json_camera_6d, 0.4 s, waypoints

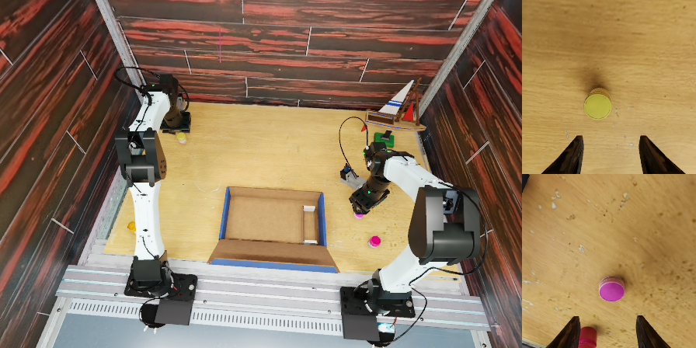R 328 106 915, 0 56 83, 80 -50 34, 50. L -298 -158 1060, 0 32 95, 100 0 0, 50. Camera 883, 1 -55 -84
{"right": {"position": [0.328, 0.106, 0.915], "rotation": [-0.602, -0.663, 0.444, 0.798, -0.498, 0.338], "gripper": 0.050}, "left": {"position": [-0.298, -0.158, 1.060], "rotation": [-0.005, -0.949, 0.317, 1.000, -0.004, 0.004], "gripper": 0.050}}

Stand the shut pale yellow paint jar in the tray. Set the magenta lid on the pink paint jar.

{"right": {"position": [0.330, 0.107, 0.919], "rotation": [0.028, -0.834, 0.551, 1.000, 0.031, -0.004], "gripper": 0.050}, "left": {"position": [-0.306, -0.158, 1.059], "rotation": [-0.034, -0.947, 0.320, 0.999, -0.030, 0.019], "gripper": 0.050}}
